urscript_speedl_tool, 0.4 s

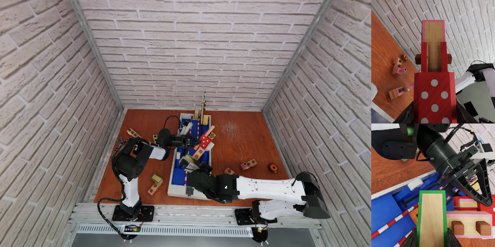R 42 675 302, -33 48 81, 62 -54 57, 31. L 78 679 421, 99 -8 -9, -11 -89 -44, 46. Camera 890, 1 78 63, 100 -1 0

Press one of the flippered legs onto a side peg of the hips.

speedl(in_tool([-0.011, -0.006, 0.006, 0.01, -0.03, -0.02]), a=5) # right
rq_move(255) # right
speedl(in_tool([0.000, 0.028, 0.002, -0.03, -0.01, 0.02]), a=5) # left
rq_move(255) # left
